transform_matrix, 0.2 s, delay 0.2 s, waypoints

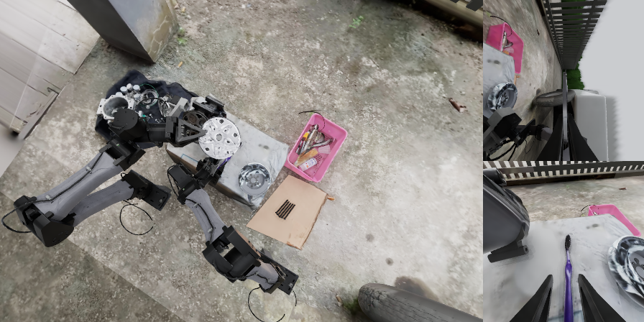R 269 91 312, 85 -11 -52, -13 -99 -1, 39. L 285 141 549, 52 -85 -5, 3 -4 100, 7. Camera 188 -55 1119, 15 9 -98, 52 -86 0
right matrix: 0.510 -0.131 0.850 0.269 -0.078 -0.991 -0.106 0.091 0.857 -0.013 -0.515 0.312; gripper: 0.039
left matrix: 0.852 0.031 0.523 0.285 0.524 -0.042 -0.851 0.141 -0.004 0.999 -0.052 0.549; gripper: 0.007

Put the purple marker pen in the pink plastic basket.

right matrix: 0.475 -0.148 0.867 0.274 -0.052 -0.989 -0.140 0.088 0.878 0.021 -0.478 0.300; gripper: 0.040
left matrix: 0.846 0.036 0.532 0.286 0.533 -0.048 -0.845 0.142 -0.005 0.998 -0.060 0.546; gripper: 0.000
